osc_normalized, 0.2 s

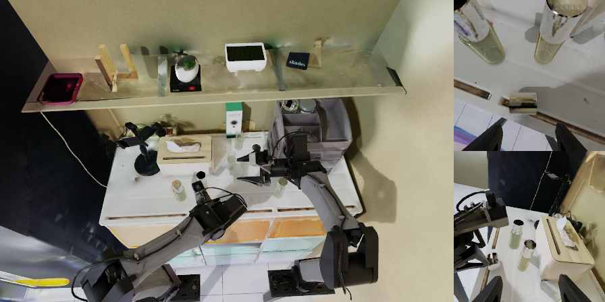R 302 -32 202, 12 97 -22, 97 -7 24, 58. L 222 89 77, 58 19 -79, 36 -93 3, 55. Camera -86 33 903, 55 -3 -84, -5 -100 0

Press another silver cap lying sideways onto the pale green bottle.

[0.000, 0.001, -0.003, 0.003, 0.000, 0.003, -0.26, 0.001, 0.017, -0.039, 0.011, 0.006, 0.004, -0.17]
